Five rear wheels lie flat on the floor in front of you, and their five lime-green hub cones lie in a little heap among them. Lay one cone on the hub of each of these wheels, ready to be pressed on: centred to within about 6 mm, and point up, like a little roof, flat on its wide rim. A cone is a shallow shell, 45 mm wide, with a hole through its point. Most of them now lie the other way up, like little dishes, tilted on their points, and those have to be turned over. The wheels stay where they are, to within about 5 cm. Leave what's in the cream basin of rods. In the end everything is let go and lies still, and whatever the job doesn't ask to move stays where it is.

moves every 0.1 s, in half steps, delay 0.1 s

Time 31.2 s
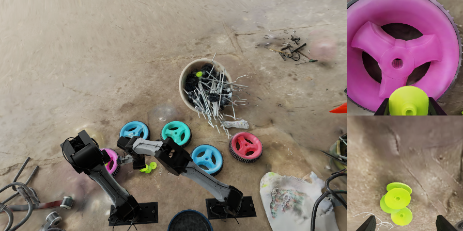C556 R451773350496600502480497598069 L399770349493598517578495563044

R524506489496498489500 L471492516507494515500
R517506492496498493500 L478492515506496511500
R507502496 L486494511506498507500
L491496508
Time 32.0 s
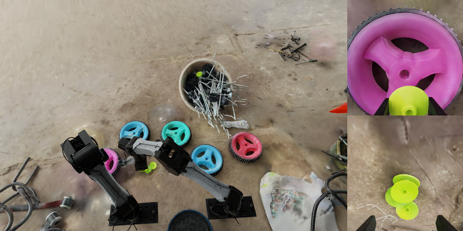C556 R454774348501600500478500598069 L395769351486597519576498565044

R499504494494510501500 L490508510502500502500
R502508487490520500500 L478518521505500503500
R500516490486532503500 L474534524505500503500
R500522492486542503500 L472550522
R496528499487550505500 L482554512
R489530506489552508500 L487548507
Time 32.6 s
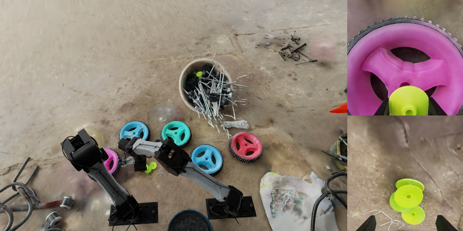C556 R454777347501600495492505600069 L393775354485597520576498565044

R492538510493544507500 L494538501500502500500
R495546513497534505500 L498532498498502498500
R496546511499524504500 L498522498
R498544509500516502500 L498516498
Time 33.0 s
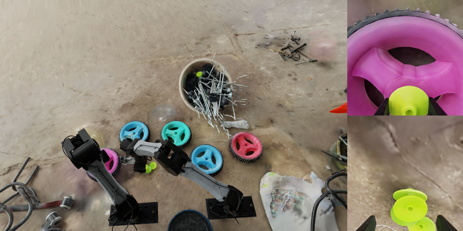C556 R454784347499600494508507599069 L394779353485597520576498565044

R503530504498512500500 L496512501
R505520503498508500500 L496512501
R503510504498508500500 L496512501
R499502506498506502500 L496512501
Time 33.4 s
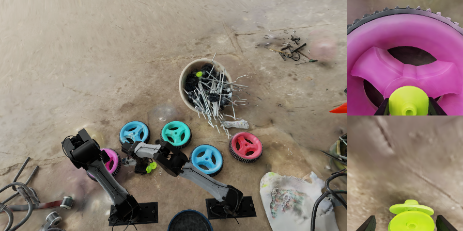C556 R455788346501600493510507599069 L394779353485597520576498565044

R499502506498506502500 L496510501
R499502506498506502500 L496506501
R499502506498506502500
R499502506498506502500
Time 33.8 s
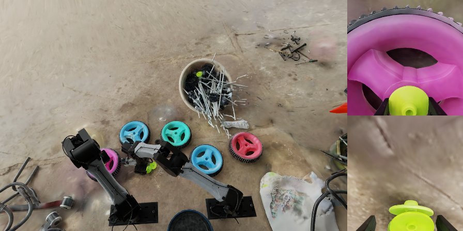C556 R454789347501600493510507599069 L393780354486597519577499564044

R501500504
hold
hold
hold
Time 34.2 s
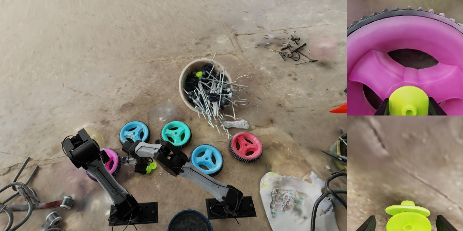C556 R455789347499600492513508599069 L393780353486597519577499564044

hold
hold
hold
R504500497500500498468 L502500498500500500519
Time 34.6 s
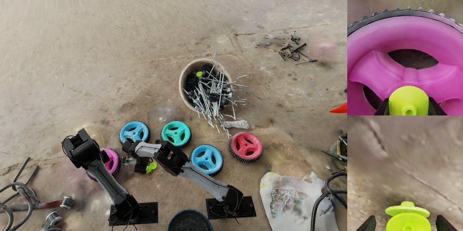C556 R454789347499600492513508599069 L393780353486597519577499564044

R502500498500500498468 L502500498500500500519
R502500500500500500483 L502500498500500500512
R502500500500500500495
R502500500500500500495
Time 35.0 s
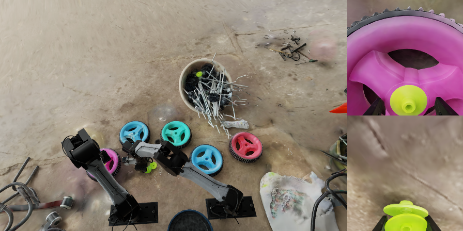C556 R455789347499600492513508599043 L393780353486597519577499564062

R498496500502500500495
R498496500502500500505
R498496500
R499496504
R499496504
R498496502
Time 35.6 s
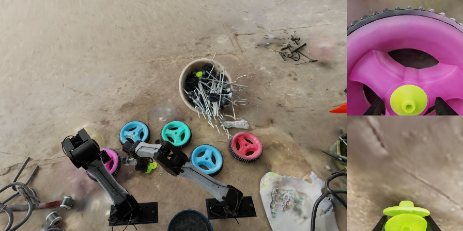C556 R455789347500600492513508599043 L393780353486597519577499564062

R498496502
R498496502
R499496504
R498496502
R498496502
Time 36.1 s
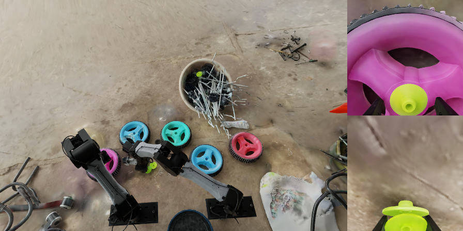C556 R455789347500600493513507599043 L393780353486597519577499564062

R498496502
R498496502
R498496500
R496496501
R496496501
R496496503
R496496503
R496498501
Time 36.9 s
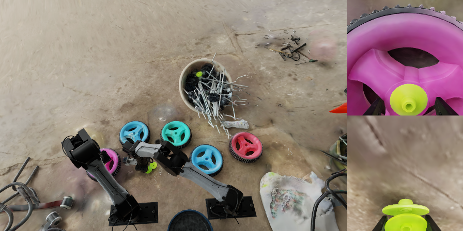C556 R455789347500600493513507599043 L393780353486597519577499564062

R496498501
R496498501
R496498503
R496498503
R496498503
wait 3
R496474499 L502482500
R494450499 L504466497
R489434498498508513500 L514440489501494485500
R485426499499518523500 L519416484504490471500
R480428494495528538500 L534410475508482447500
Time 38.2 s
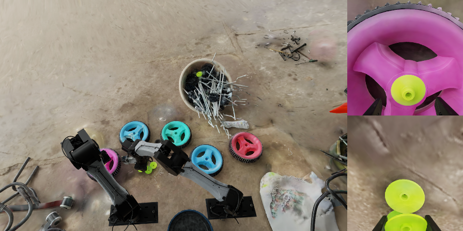C556 R455782347498600493515508599043 L394774351489598519576496565062

R468436494494536550500 L549414468508476429500
R461442498489542566500 L563422467509472414500
R449438502485546577500 L579426466510472406500
R435428501478546590500 L587426468511472402506
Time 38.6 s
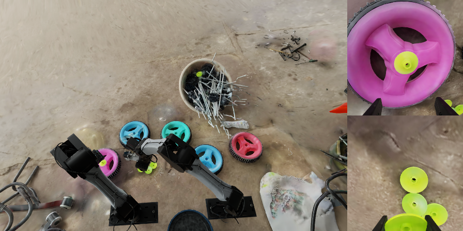C556 R456774344474596491531517593043 L396763346516595525561470574062

R421416502473546599500 L592426469512472400506
R414406499468538604500 L594430471512472398507
R412398498465530607500 L598436470511474394500
R411390496461516610500 L600436471511474396505
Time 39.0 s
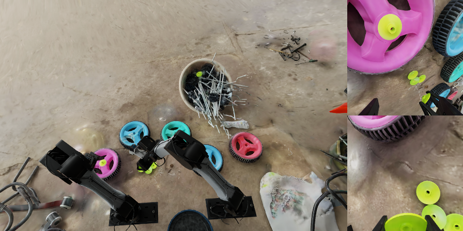C556 R450767343436576489540545580043 L404755340549580536531446578071

R415380493461506608500 L597430476512474398500
R420380486462490604500 L591426484511474406500
R437402472460478594500 L580428492511474414500
R451424461465466577500 L571434500510478427500
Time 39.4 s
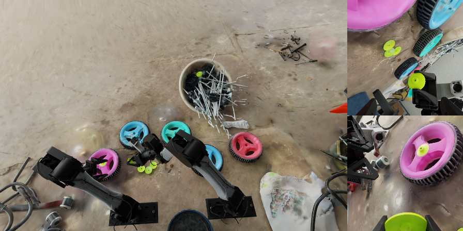C556 R437752343408534481514573567043 L415749336572552546498436577074

R454422462473462567500 L566442503509480433500
R465428468484466552500 L557452507505482442500
R478444470491472538500 L545460509502484451500
R496474472496482521500 L529466511501486463500
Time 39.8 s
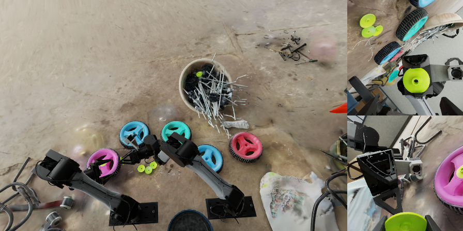C556 R429741342406505467484581557043 L423745336578534552479435573074

R505500474498488511500 L520470508498490472500
R509514476499492504500 L516474507497492476500
R508520480499494504500 L513476505496494478500
R506522480501494504500 L513478503496494478500
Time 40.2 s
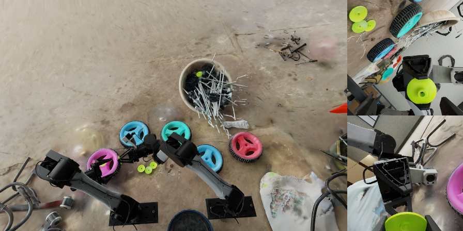C556 R429739341407501463479581555043 L424744336578531555476434571074

R507522482 L515478503496494478500
R505518485 L513482502494496481500
R502506489 L511484502495498485500
R501498494 L506488501496498489500
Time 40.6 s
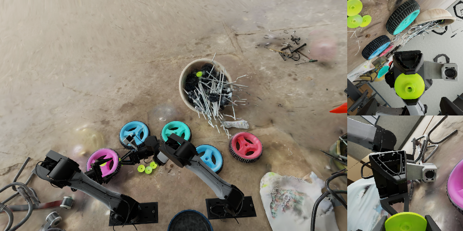C556 R430741339408501461478581555043 L425742337579526556469437572074

L502492500497500495500
hold
R500504502
R500506502
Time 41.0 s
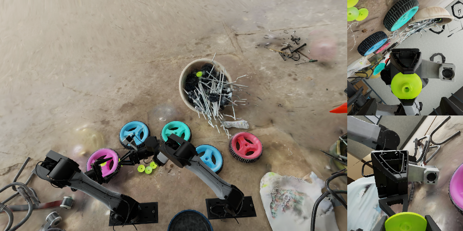C556 R430741339408500461476580555043 L426741337579524556467439572074

R500506502
R500506502
hold
hold
hold
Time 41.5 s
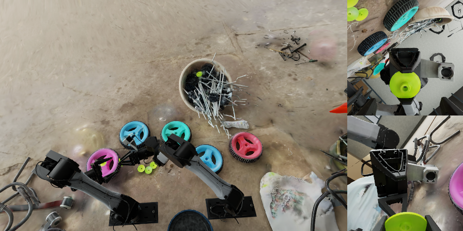C556 R430741339408500461476580555043 L425741337579524556467439572074

hold
hold
hold
hold
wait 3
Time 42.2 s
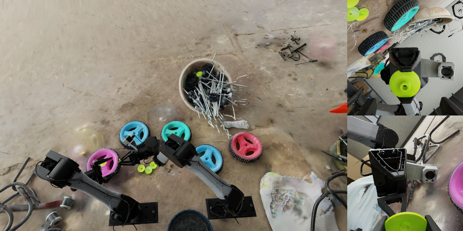C556 R430742339408500461477580555043 L425741336579524556468439572074

L509510513505496503500
L515520525507494505500
L528518529507494505500
L535514532507494503500
L533506520502494500500
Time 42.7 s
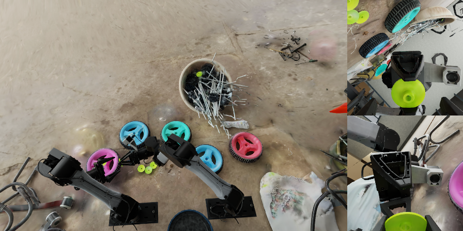C556 R430742339408500461477580555043 L430744339580525555469438572074

L525498513500496498500
L510494510
L500490510
L496488511505496503500
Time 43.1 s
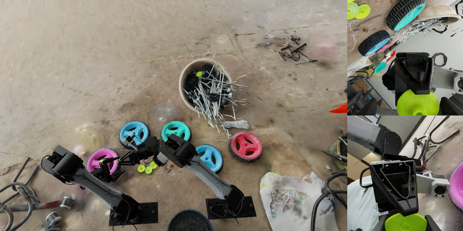C556 R430742339408500461477580555043 L434745339580524554468441574074

L496488509505496503500
L496488509505496503500
L496488509505496503500
L496490509505496503500
L497492507
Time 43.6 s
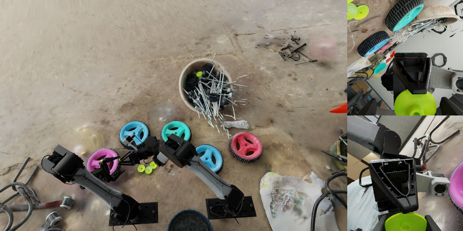C556 R430742339408500461477580555043 L433744340580524555468440573074

L499496504
hold
hold
hold
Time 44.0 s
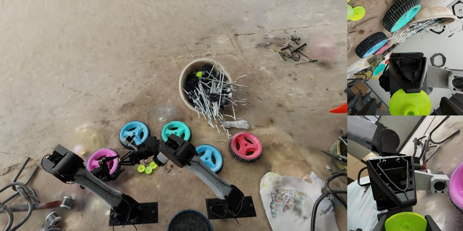C556 R430742339408500461477580555043 L433744341579524557467439572074

L500500498500500500464
L500500498500500500464
L500500498500500500481
L500502498500500500495
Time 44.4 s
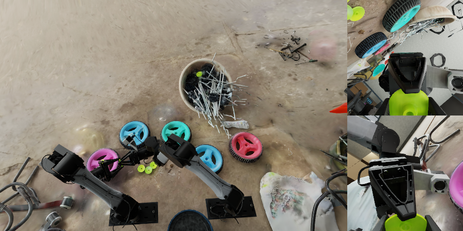C556 R430742339408500461477580555043 L433744341579524557467439572043

L500502498500500500495
L500500498500500500495
L502500498500502500505
L502500500
R500498500500500500528
R500498500500500500528
R500498500500500500516
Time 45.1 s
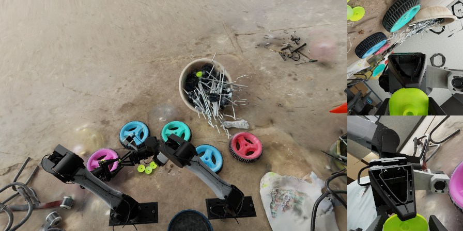C556 R430742339408500461477580555069 L433744341579524557467439572043

hold
R522504508 L484504503
R544510518502502500500 L469506508
R568526521520516490500 L468518545501510516500
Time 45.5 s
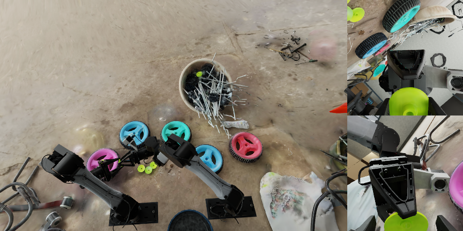C556 R431742339408500461477580555069 L431743342579525557469437571043

R582538524539528482500 L485532575500522531500
R576534521565530470500 L501544596500532551500
R557518527587526466500 L507550607503540567500
R546520527599514453500 L497546607510540580500
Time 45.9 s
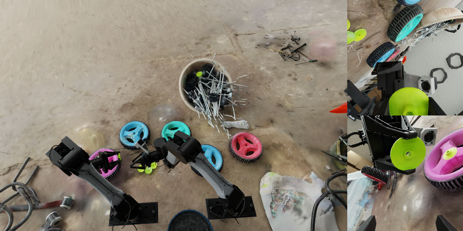C556 R445751341405521476498570572069 L432748354581540543495432573043

R549540521598504441500 L483546608514538587500
R553562510592490428500 L479548606516538589500
R558576496584480420500 L479548606516538591500
R562578492577468415494 L477548609519538592500
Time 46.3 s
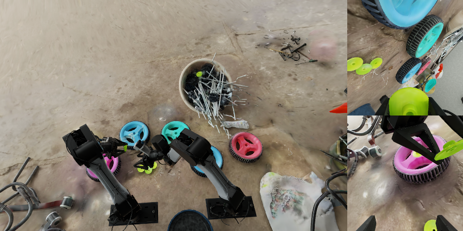C556 R450756345416553494511528595069 L434754368568568527540435564043

R560568496572460414494 L476542611521540594500
R555554499567448417494 L473538616523540595500
R557546499561442416500 L470536622525540595500
R558544494549438419500 L471536618526538589500
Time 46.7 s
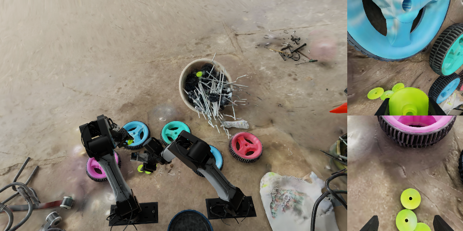C556 R455766345443582503493492599062 L437760382540590518578456544043

R561550490541438420500 L472540612523534583500
R566562483528444425500 L470550594519528572500
R571568475518450429500 L471556579515524562500
R564556475510460441500 L470548563514518548500
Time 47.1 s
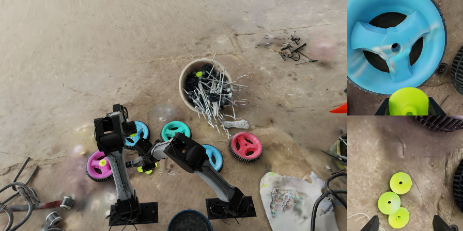C556 R458771346468594509461478590062 L438765394512598518596484525043

R551540479505468452500 L470536555516514540500
R539522482501480467500 L472522544516508527500
R531514483500490478500 L475514540514504520500
R529510482497494484500 L480512533513500512500
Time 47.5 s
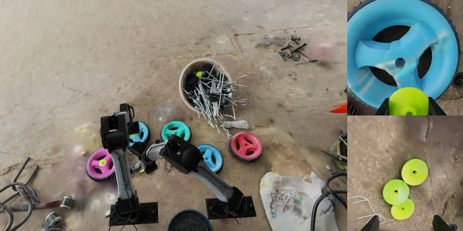C556 R461775346482598510448482583062 L436768397501598520598496517043

R523508481496496489500 L484514530510498508500
R521508482494498489500 L486514529510498508500
R518508480494500491500 L488514529511498506500
R517508482494500491500 L489510525509498506500
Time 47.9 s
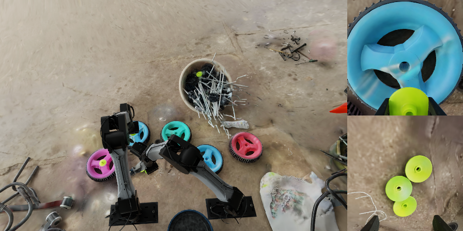C556 R463775345484598509446484583062 L435769398498598521598498518043

R510506488497500495500 L492502520509498504500
R509504492 L495498515507500503500
R505504497 L498496511
R504504499 L501498504
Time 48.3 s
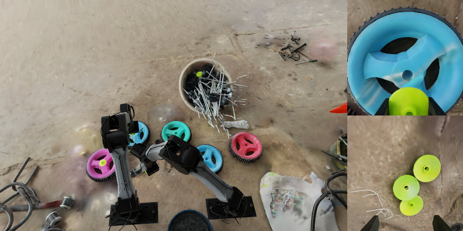C556 R464775344487599508445486582062 L434770401496597524598499518043

hold
hold
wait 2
L501514496489500496500
L503526495481500496500
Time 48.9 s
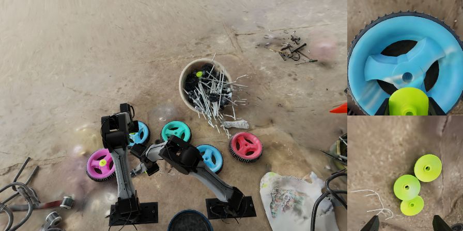C556 R464775344487599508445486582062 L434770401496597525598499518043

L502540500478500494500
L505550493476500495500
L501546496487500497500
L501538504498500498500
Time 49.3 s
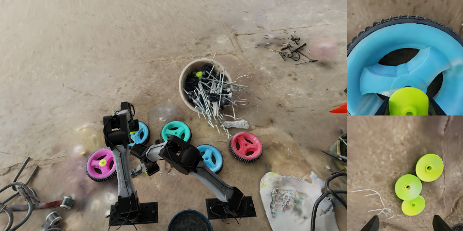C556 R465776344487599508445486583062 L433776405498598518598499518043

L501528496498500498500
L503522493498500498500
L503514493
L503506495
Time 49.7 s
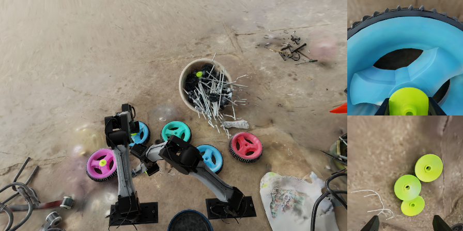C556 R464776344487599508446486583062 L434780404498599517598499518043

L504504497
L502502498
L502502498
L502504498
L504504497
L502502498
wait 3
R506496501496508503500 L502500498500500500520
R513492502493518506500 L502500498500500500520
